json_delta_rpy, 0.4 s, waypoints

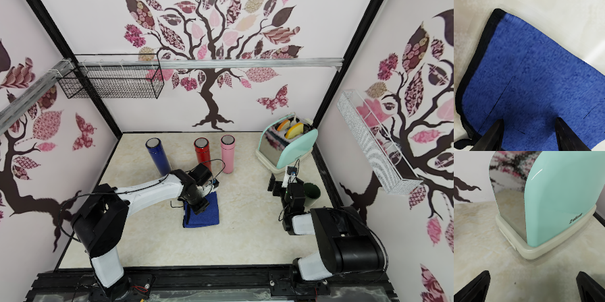R 374 -313 93, 95 -10 -28, -11 -99 -4, 91. L 280 55 32, 9 -11 -99, -78 -62 0, 51. Camera -58 -56 798, 64 -1 -77, -2 -100 0

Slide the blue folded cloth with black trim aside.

{"left": {"position": {"x": 0.9, "y": -4.3, "z": -16.0}, "rotation": {"roll": -0.4, "pitch": 0.0, "yaw": -0.8}, "grip": 0.55}}
